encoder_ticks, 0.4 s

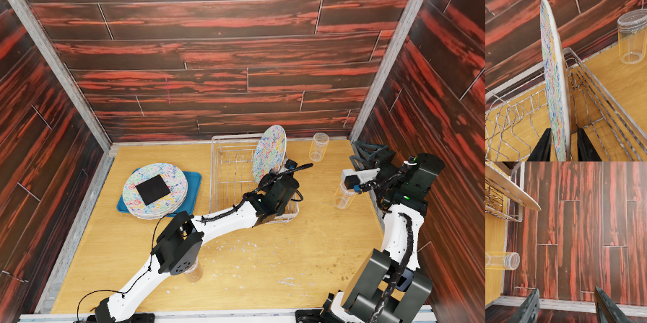R joints -36 79 59 9 -66 -100, 382 -396 335, 86 50 -8, 7 5 100, 56. L joints -59 146 123 -5 -49 5, 450 -179 151, 95 -10 -30, -23 -88 -43, 25. Camera -110 -69 898, 64 0 -77, -2 -100 -2
1633,2949,2724,2151,1297,912,56,1380,3704,3444,1997,1490,2105,25

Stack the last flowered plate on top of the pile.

1633,2949,2724,2151,1297,912,56,1382,3681,3425,2030,1492,2090,0
